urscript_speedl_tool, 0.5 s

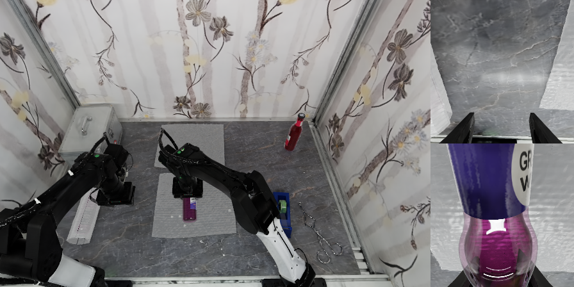R -88 817 411, -1 100 -2, 100 1 5, 49. L -314 788 372, 0 100 0, 100 0 5, 62. Camera 891, 1 78 63, 100 -1 0

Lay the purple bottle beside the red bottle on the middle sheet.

speedl(in_tool([0.008, -0.004, 0.030, -0.01, -0.04, 0.00]), a=5) # right
rq_move(60) # right
speedl(in_tool([0.001, 0.000, -0.001, 0.00, 0.00, 0.00]), a=5) # left
rq_move(89) # left
